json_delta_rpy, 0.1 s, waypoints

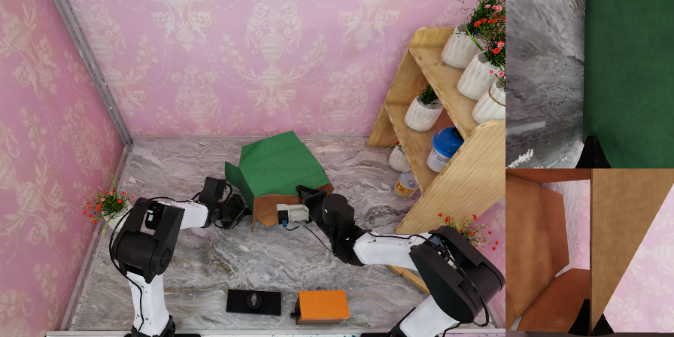R 393 -71 153, 89 40 -23, 21 10 97, 2. L 387 83 25, 33 -68 -66, 31 -58 75, 0. Camera -117 69 891, 62 0 -78, 0 -100 0

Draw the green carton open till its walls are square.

{"right": {"position": {"x": -3.0, "y": 3.5, "z": -1.7}, "rotation": {"roll": -0.3, "pitch": 0.6, "yaw": 1.1}, "grip": 0.00}, "left": {"position": {"x": -0.1, "y": -1.2, "z": 0.1}, "rotation": {"roll": -0.2, "pitch": -1.0, "yaw": 0.2}}}
